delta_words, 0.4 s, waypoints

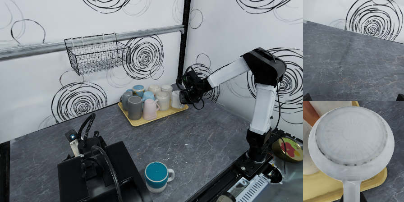R 184 532 835, -21 74 64, 98 12 18, 13. L -251 481 434, -56 27 78, 76 -22 62, 94. Camera 615, 0 54 84, 100 0 0

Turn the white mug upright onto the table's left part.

R left 5 up 110 near 55 tipnear 11 ccw 4 tipleft 35 close 13 L right 61 up 30 away 48 tipaway 9 cw 20 tipright 35 close 54
